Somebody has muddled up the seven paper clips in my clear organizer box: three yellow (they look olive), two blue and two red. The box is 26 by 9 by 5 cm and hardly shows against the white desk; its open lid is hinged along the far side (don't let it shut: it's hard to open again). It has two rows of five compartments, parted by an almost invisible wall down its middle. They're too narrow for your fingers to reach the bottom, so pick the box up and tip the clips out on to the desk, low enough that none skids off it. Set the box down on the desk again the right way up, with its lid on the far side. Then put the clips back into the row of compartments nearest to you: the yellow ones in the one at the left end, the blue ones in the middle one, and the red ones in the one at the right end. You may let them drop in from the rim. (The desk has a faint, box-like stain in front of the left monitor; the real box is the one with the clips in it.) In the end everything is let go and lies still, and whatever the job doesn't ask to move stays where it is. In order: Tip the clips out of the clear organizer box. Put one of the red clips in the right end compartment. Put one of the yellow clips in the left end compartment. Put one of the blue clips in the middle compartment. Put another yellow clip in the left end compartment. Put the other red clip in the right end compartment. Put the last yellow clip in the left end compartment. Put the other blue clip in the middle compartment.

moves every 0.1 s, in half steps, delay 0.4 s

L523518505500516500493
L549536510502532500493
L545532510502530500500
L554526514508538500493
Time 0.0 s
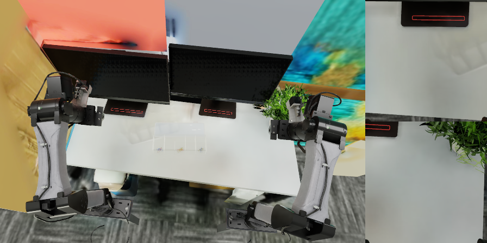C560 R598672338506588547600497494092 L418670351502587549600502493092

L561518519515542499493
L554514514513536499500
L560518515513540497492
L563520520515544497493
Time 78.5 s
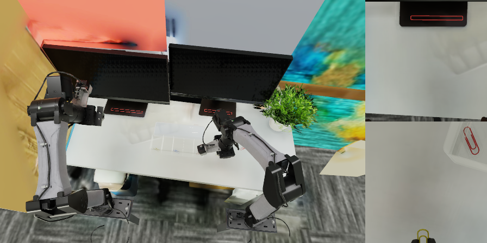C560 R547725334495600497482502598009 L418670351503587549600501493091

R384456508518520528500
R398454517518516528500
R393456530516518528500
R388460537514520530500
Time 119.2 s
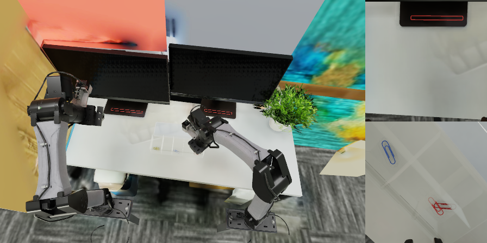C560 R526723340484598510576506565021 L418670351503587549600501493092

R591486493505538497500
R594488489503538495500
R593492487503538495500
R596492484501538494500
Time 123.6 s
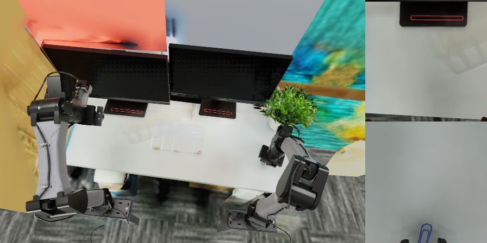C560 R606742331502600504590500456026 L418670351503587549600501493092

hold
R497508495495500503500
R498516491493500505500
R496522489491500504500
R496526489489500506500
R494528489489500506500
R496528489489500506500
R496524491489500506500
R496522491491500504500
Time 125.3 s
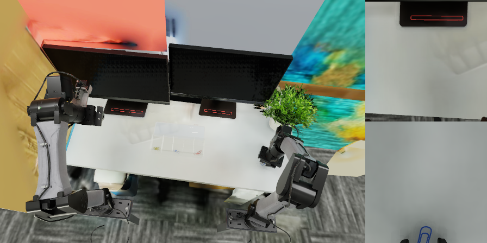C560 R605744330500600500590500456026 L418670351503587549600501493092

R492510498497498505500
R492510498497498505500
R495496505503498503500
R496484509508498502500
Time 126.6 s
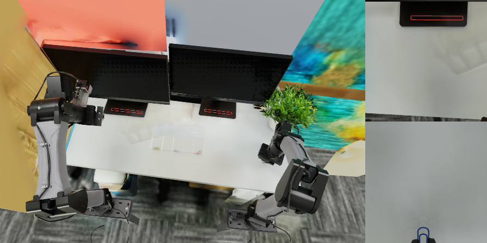C560 R599732332504600506589499455009 L418670351503587549600501493092

R408462482503522505500
R407464486505520503500
R406466488508520502500
R410468491510520502500
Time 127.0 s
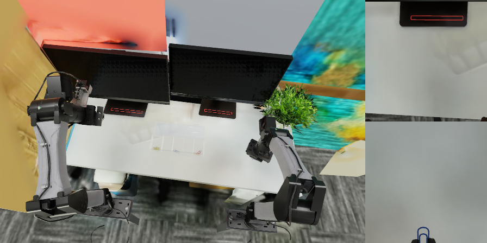C560 R584726331503600507587501451009 L418670351503587549600501493092

R414468492510522500500
R417468495510522500500
R416468498510522500500
R417474497509522498500
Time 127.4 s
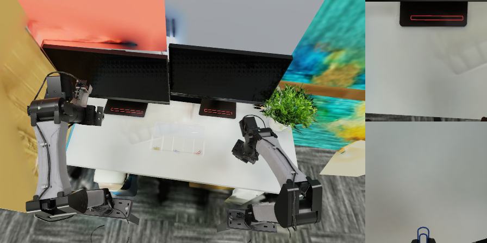C560 R568725329502600507585502447009 L418670351503587549600501493092

R417482497507522497500
R417484495505522497500
R419484497507522497500
R418482499507520497500
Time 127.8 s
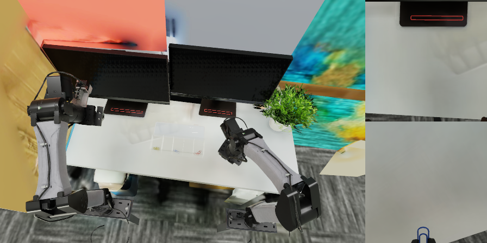C560 R553722329501599512582506443009 L418670351503587549600501493092

R418484499507520497500
R418484501507520497500
R420486501507518495500
R420486503505518495500
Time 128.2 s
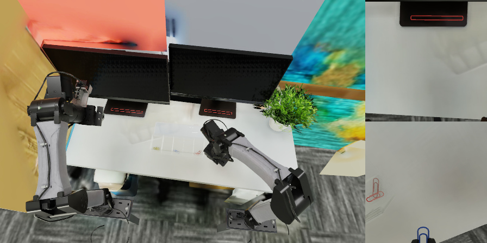C560 R536722328502599514577508437009 L418670351503587549600501493092

R421488504505518495500
R423488504506518493500
R430496514506516493500
R435502525504516493500
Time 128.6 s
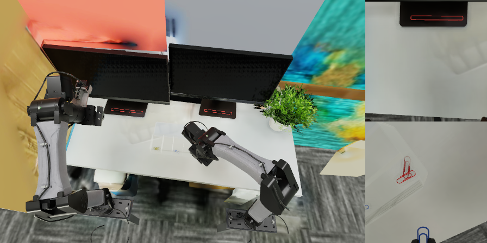C560 R520721330502598517573511432009 L418670351503587549600501493092

R447506529504514493500
R469502520502510490500
R480502516502506490500
R488502516502504490500
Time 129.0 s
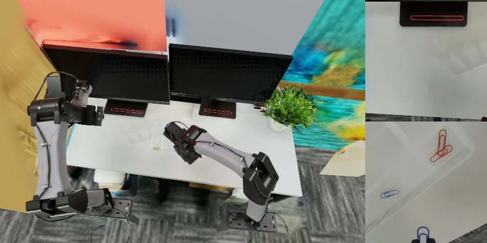C560 R506722334502598520568513428009 L418670351503587549600501493092

R490504520502504492500
R494506519500504492500
R499504516500502492500
R499502512500502492500
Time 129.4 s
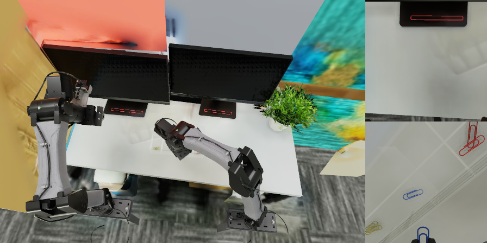C560 R500724339503598521565514425009 L418670351503587549600501493092

R504500511500502492500
R505500513502502492500
R505500513502502492500
R507502514500502492500
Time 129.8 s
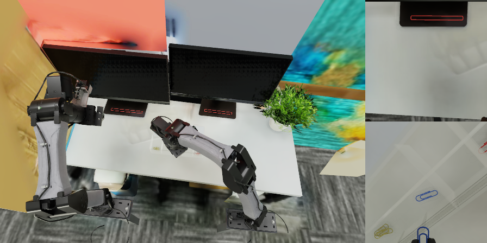C560 R498726341503598521564514425009 L418670351503587549600501493092

R508500512500502492500
R511498504500502492500
R515496499500502492500
R513494499500500492500
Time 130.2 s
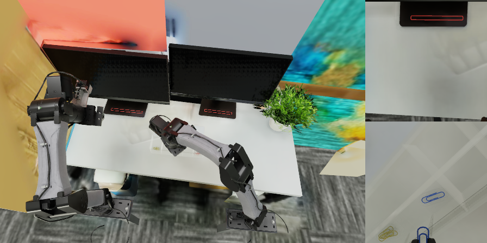C560 R496726343503598522564515425009 L418670351503587549600501493092

R513494499500500492500
R513494499500500492500
R511496498500500492500
R509500498499500494500
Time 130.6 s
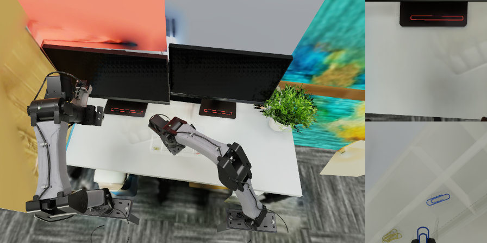C560 R496727344503598522564515424009 L418670351503587549600501493092

R507502497
R503502497
hold
hold
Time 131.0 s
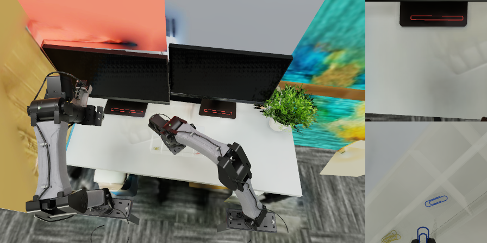C560 R497726344507597522564513424009 L418670351503587549600501493092

hold
hold
R502506500498502500500
R508512502
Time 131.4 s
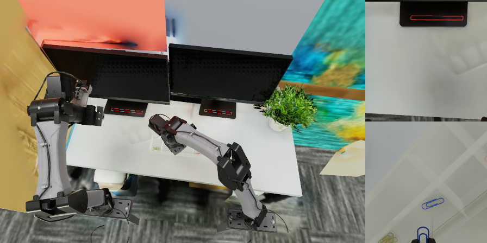C560 R498726344508597522564512424009 L418670351503587549600501493092

R508518502497502497500
R508524500495502495500
R506526499495502495500
R506522501497502495500
R506510501498502498509
R506504501498502500509
R504502501500502500507
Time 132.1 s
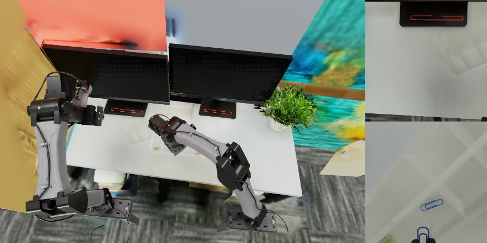C560 R498729344509597520564510424009 L418670351503587549600501493092

R504502501
R504502501
R504502501
R504484501501500504500
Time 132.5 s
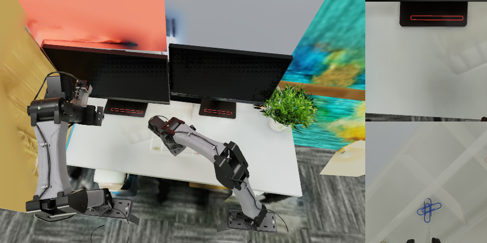C560 R498730344510598520564509424016 L418670351503587549600501493092

R503466503505500507500
R502434500507494504500
R500402498510488500500
R499386494516478493510
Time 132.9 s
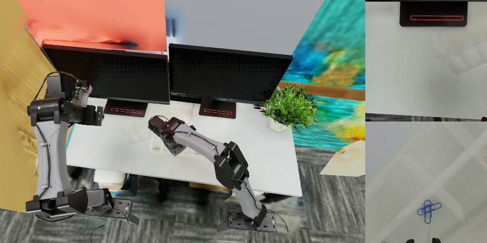C560 R498730344510598520563509423017 L418670351503587549600501493092

R500388492521466486510
R507404479521458478522
R506408473522454476517
R505402475523452476526
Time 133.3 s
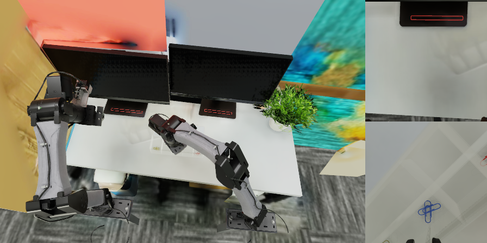C560 R499723346511597523564511424021 L418670351503587549600501493092

R505394478527452479517
R505392478527452479526
R505394477527452479517
R505398477527454477526
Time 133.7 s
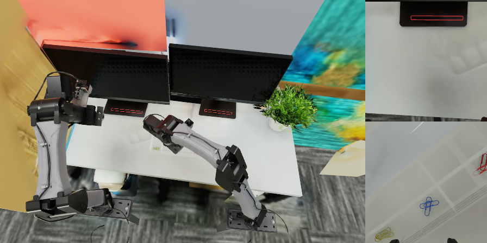C560 R499717343518593532578506437050 L418670351503587549600501493092

R505400477527454477517
R506418483522466484509
R508436490516476491500
R509452496511486496500
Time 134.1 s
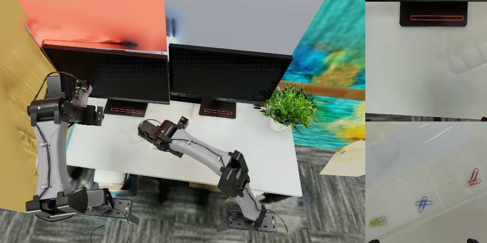C560 R499707340521587545589501455083 L418670351503587549600501493092

R509460496508490500500
R508464493506492501500
R506464493506492501500
R503466495505494503500
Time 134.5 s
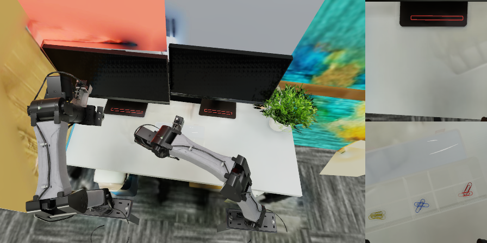C560 R499702339521582553594497466091 L418670351503587549600501493092

R501478494
R499492496
R498504498
R498506500
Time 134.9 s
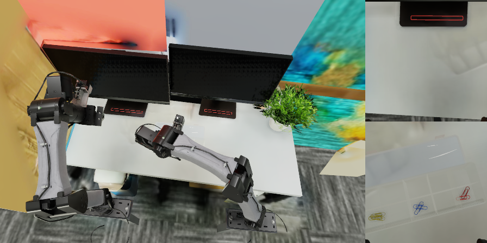C560 R500698338520581555595498468091 L418670351503587549600501493092

R498506500
R498506500
R498506500
R498506500
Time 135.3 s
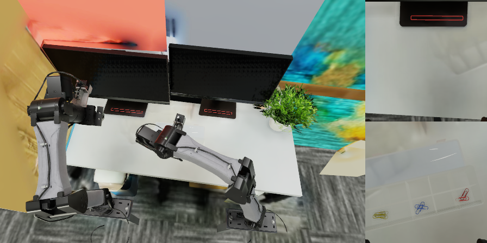C560 R500696338519581556595499470091 L418670351503587549600501493092

R498506500
R498506500
R500506500
R500506500
R500506500
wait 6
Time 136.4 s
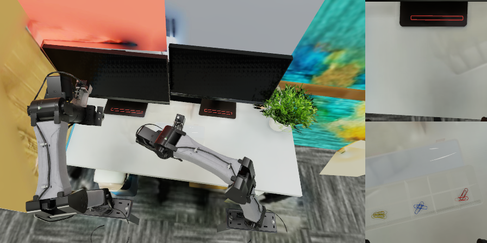C560 R500697338519581556595498470091 L418670351503587549600501493092

hold
hold
hold
hold
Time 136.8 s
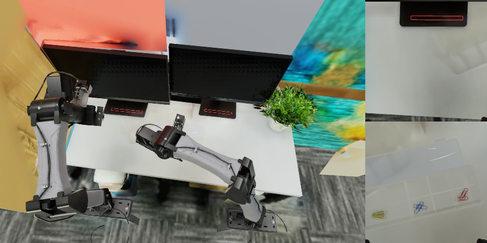C560 R500697338519581556595498470091 L418670351503587549600501493092

done
